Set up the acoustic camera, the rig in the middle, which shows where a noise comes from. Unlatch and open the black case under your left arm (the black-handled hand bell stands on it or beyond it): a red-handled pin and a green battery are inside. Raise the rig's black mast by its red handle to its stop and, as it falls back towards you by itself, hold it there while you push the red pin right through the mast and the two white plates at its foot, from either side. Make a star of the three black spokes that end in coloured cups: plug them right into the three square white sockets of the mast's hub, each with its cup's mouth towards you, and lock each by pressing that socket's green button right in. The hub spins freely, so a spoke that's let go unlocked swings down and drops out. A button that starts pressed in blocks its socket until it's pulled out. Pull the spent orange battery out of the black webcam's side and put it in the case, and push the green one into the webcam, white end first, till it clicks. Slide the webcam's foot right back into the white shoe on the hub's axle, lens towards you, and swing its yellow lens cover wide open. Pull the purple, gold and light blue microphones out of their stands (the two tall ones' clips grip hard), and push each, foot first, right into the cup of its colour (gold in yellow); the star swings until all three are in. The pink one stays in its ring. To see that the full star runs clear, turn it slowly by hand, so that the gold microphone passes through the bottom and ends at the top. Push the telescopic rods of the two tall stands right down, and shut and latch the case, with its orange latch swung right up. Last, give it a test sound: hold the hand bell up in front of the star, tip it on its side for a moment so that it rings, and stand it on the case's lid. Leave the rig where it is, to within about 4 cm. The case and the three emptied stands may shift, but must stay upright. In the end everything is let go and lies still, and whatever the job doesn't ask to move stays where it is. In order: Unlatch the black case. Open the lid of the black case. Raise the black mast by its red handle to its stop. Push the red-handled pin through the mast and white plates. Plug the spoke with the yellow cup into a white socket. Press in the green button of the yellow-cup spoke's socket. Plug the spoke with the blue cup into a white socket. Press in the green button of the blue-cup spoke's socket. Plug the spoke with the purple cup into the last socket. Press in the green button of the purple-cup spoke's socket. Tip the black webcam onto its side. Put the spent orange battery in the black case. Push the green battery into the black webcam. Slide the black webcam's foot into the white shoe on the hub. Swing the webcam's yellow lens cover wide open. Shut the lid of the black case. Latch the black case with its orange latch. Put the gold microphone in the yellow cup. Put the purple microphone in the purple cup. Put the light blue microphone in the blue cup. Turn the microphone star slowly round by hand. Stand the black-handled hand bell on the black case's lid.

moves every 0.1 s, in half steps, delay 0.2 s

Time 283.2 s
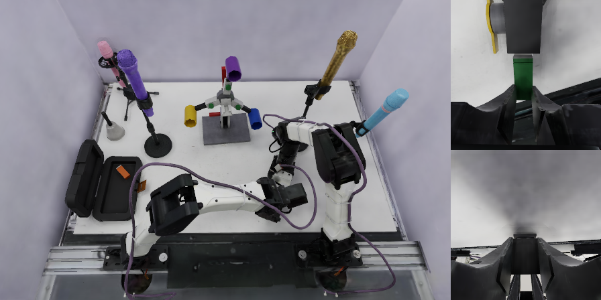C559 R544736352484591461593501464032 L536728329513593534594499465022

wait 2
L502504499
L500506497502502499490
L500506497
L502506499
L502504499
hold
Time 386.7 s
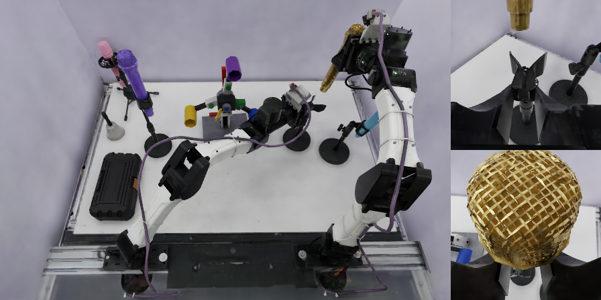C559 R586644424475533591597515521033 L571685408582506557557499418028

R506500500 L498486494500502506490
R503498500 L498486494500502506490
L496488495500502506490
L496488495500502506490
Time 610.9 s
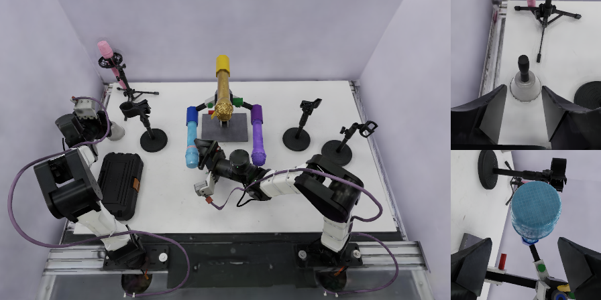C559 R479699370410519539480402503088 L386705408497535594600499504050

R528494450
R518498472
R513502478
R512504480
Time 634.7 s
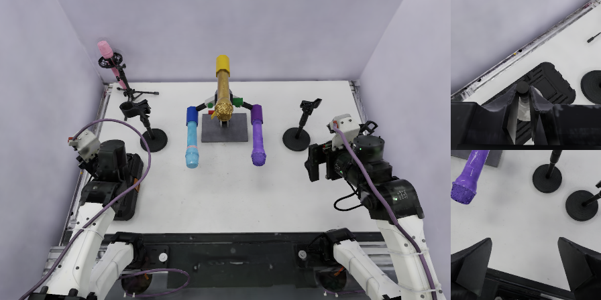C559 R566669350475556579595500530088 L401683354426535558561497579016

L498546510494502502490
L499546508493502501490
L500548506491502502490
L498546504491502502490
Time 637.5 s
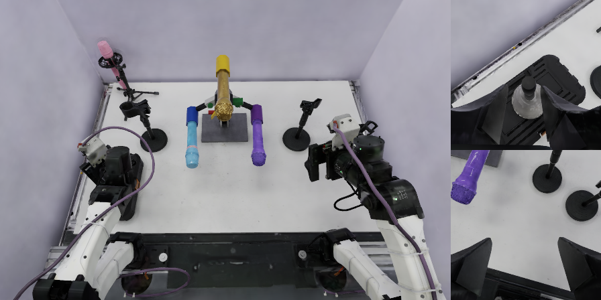C559 R566669350475556579595500530088 L401695354427538557562503578049

L500474513511500501500
L500474513511500501500
L516468500511500501500
L529462491511500501500
L534460482510498499500
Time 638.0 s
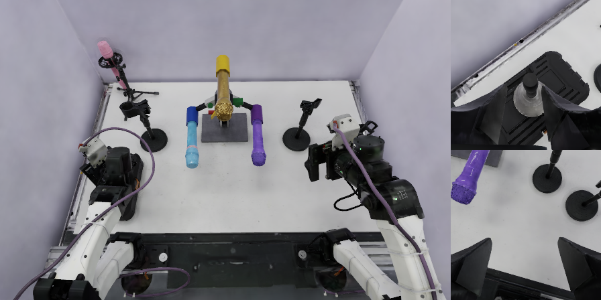C559 R566669350475556579595500530088 L401695354427538557562503578049

L523472478506494500500
L510484471501490502500
L505492469500488503500
L507490471500490503500
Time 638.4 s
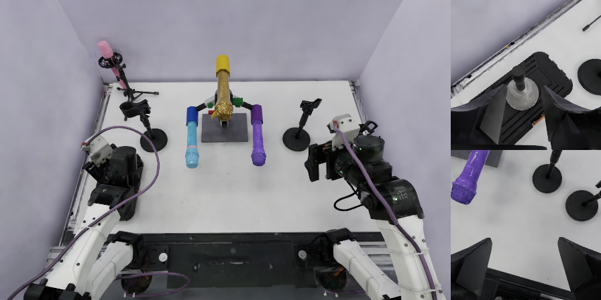C559 R566669350475556579595500530088 L406690354429536561564498576049

L506484474503492503500
L504482473503490503500
L505484475501492504500
L505484475501492504500
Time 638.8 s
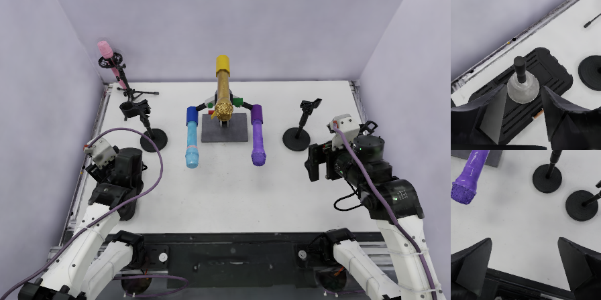C559 R566669350475556579595500530088 L409690352429537560564498577049

L500488479501492504500
L495492481500492506500
L491494484500492506500
L492492488501492507500
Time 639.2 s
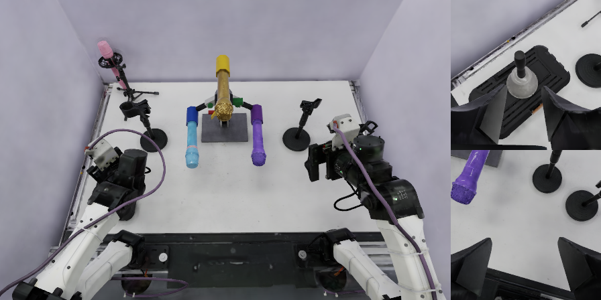C559 R566669350475556579595500530088 L411688350429537560564497577049

L492492491501494507500
L494490492501494507500
L492492494500496506500
L495494494
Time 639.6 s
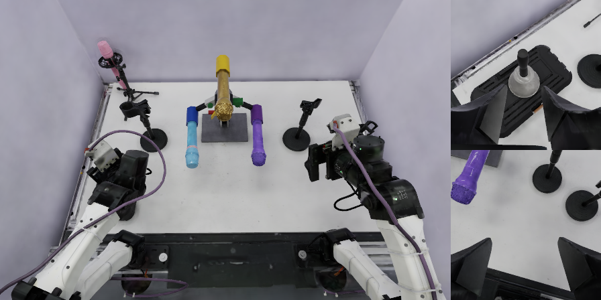C559 R566669350475556579595500530088 L410688349428536559562498578049

L497498497
hold
hold
hold
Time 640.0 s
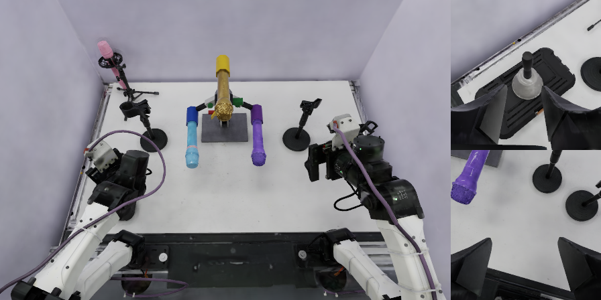C559 R566669350475556579595500530088 L410687348426534558561499579049

hold
hold
hold
hold
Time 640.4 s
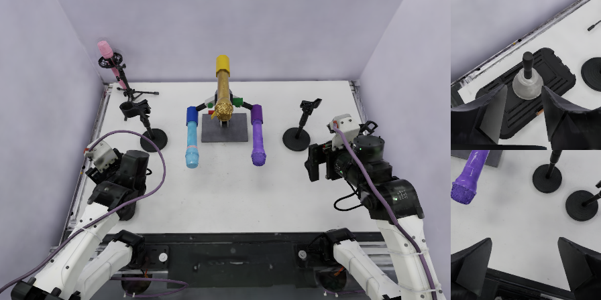C559 R566669350475556579595500530088 L410687348426534558561499579049

hold
hold
hold
hold
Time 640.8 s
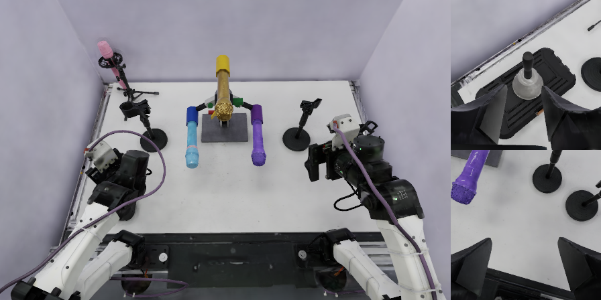C559 R566669350475556579595500530088 L410687348426534558561499579049

hold
hold
hold
hold
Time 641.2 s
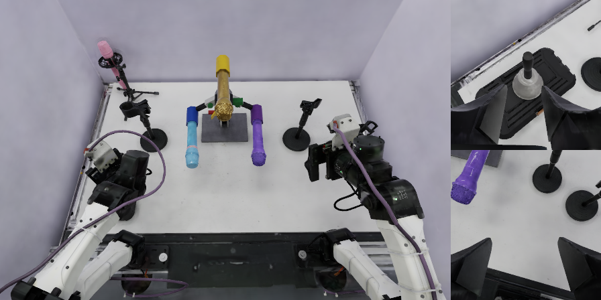C559 R566669350475556579595500530088 L410687348426534558561499579049

done
